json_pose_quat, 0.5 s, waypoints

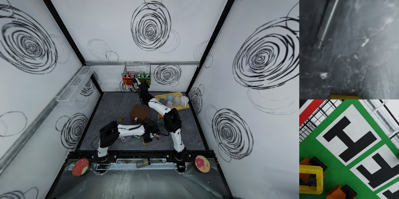R 558 -12 336, 100 2 -2, 3 -69 72, 26. L 138 -48 23, 3 -6 -100, -96 -27 -2, 39. Camera -121 -57 892, 64 -1 -77, -1 -100 1
{"right": {"position": [0.558, -0.012, 0.336], "rotation": [0.266, 0.655, 0.288, 0.646], "gripper": 0.026}, "left": {"position": [0.138, -0.048, 0.023], "rotation": [0.012, 0.795, -0.605, 0.031], "gripper": 0.039}}

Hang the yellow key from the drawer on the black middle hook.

{"right": {"position": [0.558, -0.011, 0.341], "rotation": [0.262, 0.653, 0.280, 0.653], "gripper": 0.015}, "left": {"position": [0.136, -0.032, 0.052], "rotation": [-0.005, 0.795, -0.606, 0.014], "gripper": 0.046}}
